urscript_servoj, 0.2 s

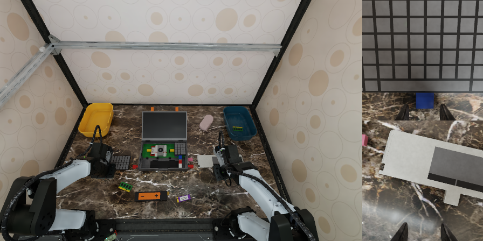R joints 11 62 31 -34 -2 -4, 235 -254 68, 41 12 -91, 26 -97 -1, 37. L joints -5 79 32 -27 -2 -5, 248 287 17, 28 0 -96, 0 -100 0, 33. Camera -129 -50 875, 65 -2 -76, -1 -100 2
servoj([0.1903, 1.0804, 0.5429, -0.5925, -0.0317, -0.0681]) # right
rq_move(153) # right
servoj([-0.0933, 1.3781, 0.5599, -0.4677, -0.0302, -0.0861]) # left
rq_move(164) # left

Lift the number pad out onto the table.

rq_move(151) # right
servoj([-0.1261, 1.2974, 0.6517, -0.6284, -0.0420, -0.1190]) # left
rq_move(162) # left
